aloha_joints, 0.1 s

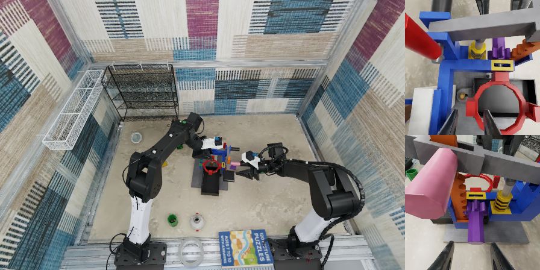R joints 6 97 45 -4 -64 -53, 316 -116 105, 14 92 -36, 99 -16 -2, 41. L joints -27 122 108 -61 34 66, 376 12 134, -8 -59 -80, -99 13 0, 28. Camera -112 48 915, 62 0 -79, -3 -100 -2
[-0.466, 2.129, 1.879, -1.067, 0.599, 1.160, 0.31, 0.105, 1.695, 0.789, -0.073, -1.122, -0.925, 0.45]

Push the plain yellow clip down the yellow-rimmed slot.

[-0.448, 2.112, 1.898, -1.108, 0.597, 1.176, 0.31, 0.069, 1.676, 0.825, -0.181, -1.162, -1.014, 0.45]
